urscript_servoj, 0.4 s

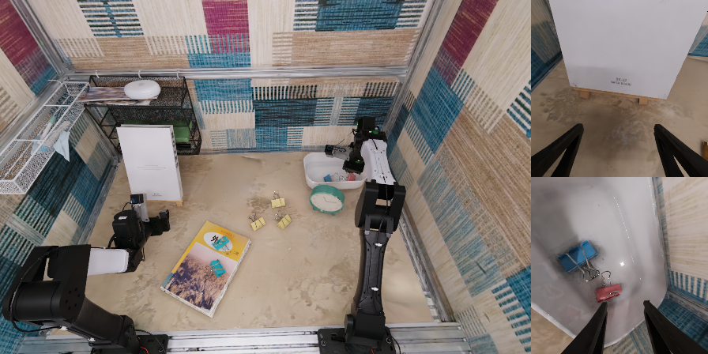R joints -11 144 140 -60 -4 -80, 578 -403 89, 41 0 -91, 86 -34 39, 46. L joints 1 90 24 39 -1 -4, 391 313 81, 88 3 -47, 6 -100 4, 89. Camera -120 -75 884, 63 0 -77, -3 -100 -2
servoj([-0.1895, 2.5217, 2.4370, -1.0423, -0.0778, -1.3925]) # right
rq_move(123) # right
servoj([0.0141, 1.5696, 0.4202, 0.6844, -0.0250, -0.0707]) # left
rq_move(0) # left

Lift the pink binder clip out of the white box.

servoj([-0.1895, 2.5899, 2.4329, -1.0159, -0.0809, -1.3943]) # right
